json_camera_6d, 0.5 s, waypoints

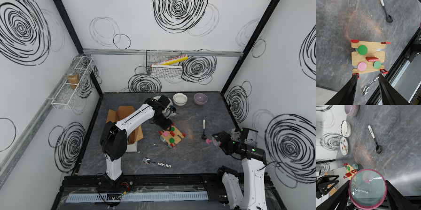R 347 205 762, -31 -2 95, 57 80 20, 70. L 56 142 823, 39 60 70, 65 36 -67, 48. Camera 884, 2 -64 -77
{"right": {"position": [0.347, 0.205, 0.762], "rotation": [0.762, -0.602, 0.239, 0.569, 0.798, 0.198], "gripper": 0.070}, "left": {"position": [0.056, 0.142, 0.823], "rotation": [0.654, -0.716, 0.245, 0.646, 0.360, -0.673], "gripper": 0.048}}

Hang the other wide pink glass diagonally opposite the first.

{"right": {"position": [0.253, 0.128, 0.740], "rotation": [0.697, -0.540, 0.472, 0.171, 0.764, 0.622], "gripper": 0.065}, "left": {"position": [0.076, 0.115, 0.770], "rotation": [0.246, -0.876, 0.415, 0.425, -0.287, -0.859], "gripper": 0.054}}
